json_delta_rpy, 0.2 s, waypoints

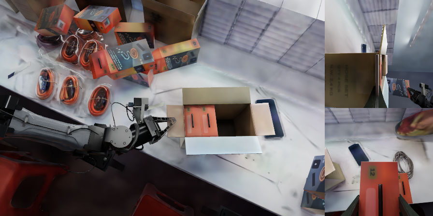R 208 -399 328, 67 -5 -74, -5 -100 2, 51. L 193 55 179, 79 -60 -12, 6 -12 99, 2. Camera 2 -2 805, 32 15 -93, 43 -90 0

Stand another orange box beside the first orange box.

{"right": {"position": {"x": 0.6, "y": -3.0, "z": -44.5}, "rotation": {"roll": 1.9, "pitch": 2.2, "yaw": 3.0}, "grip": 0.11}, "left": {"position": {"x": 0.0, "y": 0.1, "z": 0.1}, "grip": 0.00}}
